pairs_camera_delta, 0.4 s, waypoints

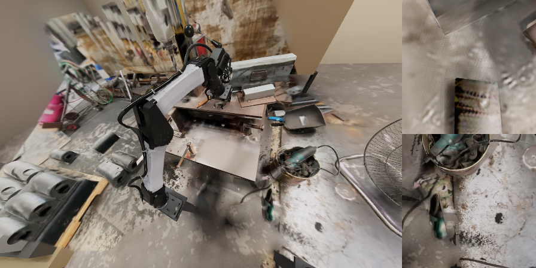R 463 57 153, 38 19 90, 89 20 -42, 92. L 120 -183 582, 47 14 87, 80 35 -49, 52. Camera 549, -21 -60 -77

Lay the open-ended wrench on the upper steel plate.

R: position x=+0 y=+0 z=+0 rotation rx=+0.1 ry=+0.0 rz=+0.0 | L: position x=-1 y=-2 z=-1 rotation rx=+0.0 ry=-0.3 rz=-0.4 grip=+21
